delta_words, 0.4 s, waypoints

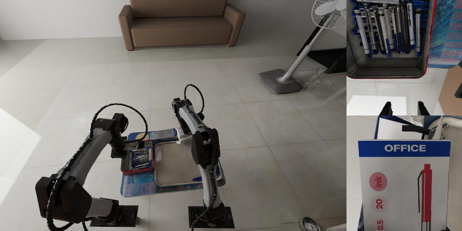R 101 714 486, 31 94 11, 32 0 -95, 56. L -247 662 297, 0 100 -1, 16 -1 -99, 30. Camera 824, 0 76 64, 100 -1 0

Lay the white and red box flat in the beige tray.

R right 6 up 27 near 23 tipnear 1 cw 1 close 6 L right 0 tipleft 1 open 1
